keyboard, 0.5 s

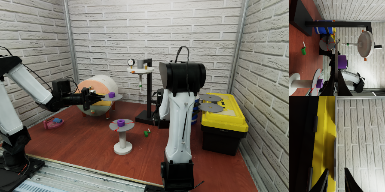R 239 279 652, 95 0 30, -1 -100 1, 28. L -212 260 735, 98 1 20, 0 -100 1, 4. Camera 462, 0 32 95, 100 0 0

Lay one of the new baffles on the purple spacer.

R> d9 w9 x4 L> x4
